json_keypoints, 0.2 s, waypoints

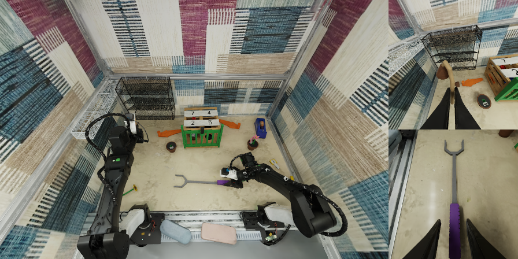R 186 -132 54, 4 69 -72, 100 -7 -2, 46. L 359 331 343, 96 7 -26, 3 -99 -17, 6. Camera -124 30 897, 64 1 -77, -1 -100 -2
{"right": {"points": [181.8, -214.5, 140.9, 153.5, -129.1, 55.0, 218.8, -134.0, 53.6]}, "left": {"points": [243.6, 322.2, 374.4, 359.5, 317.7, 340.9, 358.8, 343.4, 345.3]}}

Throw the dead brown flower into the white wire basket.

{"right": {"points": [181.6, -214.5, 140.9, 153.0, -129.0, 55.1, 218.8, -133.9, 53.7]}, "left": {"points": [233.5, 336.7, 423.4, 342.3, 363.0, 379.2, 338.3, 381.7, 384.9]}}
